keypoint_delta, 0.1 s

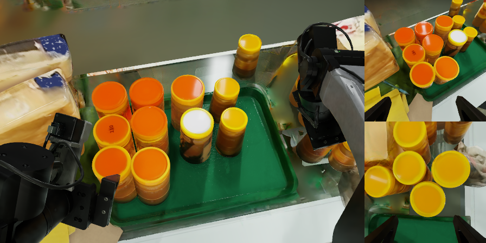R 288 590 363, 41 89 19, 18 12 -98, 80. L -148 486 211, 22 66 71, 95 0 -30, 92. Camera 728, 0 85 53, 100 0 0

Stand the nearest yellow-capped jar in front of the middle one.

R500503499503497504505498496 L500500500504500499495500501
